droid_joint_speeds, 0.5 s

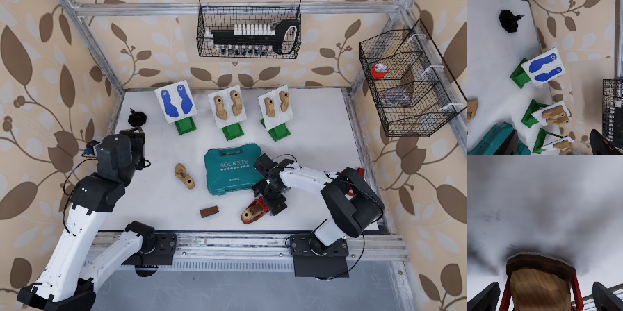R joints 40 91 44 -43 -16 93, 150 -121 24, -18 21 -96, -80 -60 2, 89. L joints -19 44 58 -44 -22 -87, 264 285 322, 88 10 -47, 48 -21 85, 66. Camera -122 -27 947, 47 3 -88, 1 -100 -2

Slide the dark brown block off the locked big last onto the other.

[-0.01, 0.02, 0.01, 0.03, -0.01, -0.01, 0.78, 0.00, 0.00, 0.00, 0.00, 0.00, 0.00, 0.31]
